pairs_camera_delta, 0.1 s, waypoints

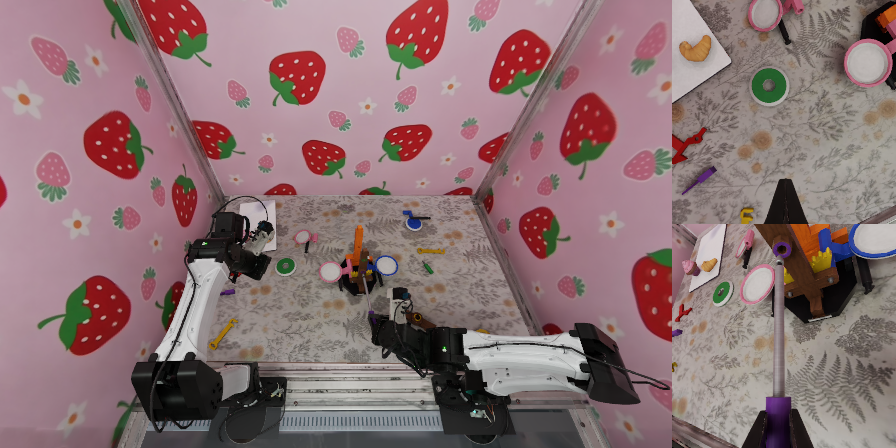R 106 263 758, -44 -12 89, 86 23 45, 15. L -212 119 785, 22 25 94, 90 33 -30, 0. Camera 886, -1 -63 -78

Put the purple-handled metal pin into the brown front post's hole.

R: position x=+2 y=-1 z=+2 rotation rx=+0.0 ry=+0.0 rz=-0.1 grip=-15 | L: position x=+0 y=-1 z=+0 rotation rx=-0.1 ry=+0.1 rz=+0.0
